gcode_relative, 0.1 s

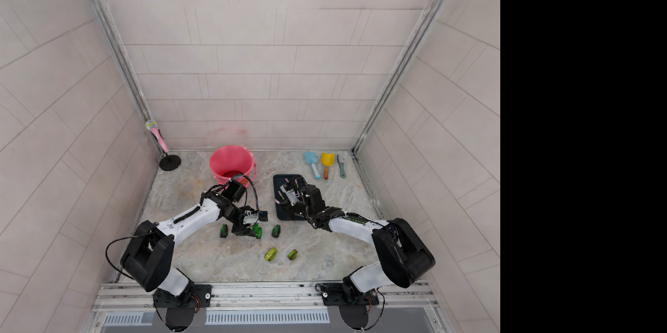R 329 -85 87, 53 58 -62, -63 75 17, 6. L 208 41 118, -10 -63 -77, 98 -18 2, 51. Camera -127 66 892, 65 -1 -76, -1 -100 0

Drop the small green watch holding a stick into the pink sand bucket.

T1 G91 G1 X-2.6 Y2.2 Z5.0 A0.5 B1.9 C5.8 S0.0
T2 G91 G1 X19.5 Y0.8 Z5.2 A-0.2 B-1.1 C4.3 S40.6
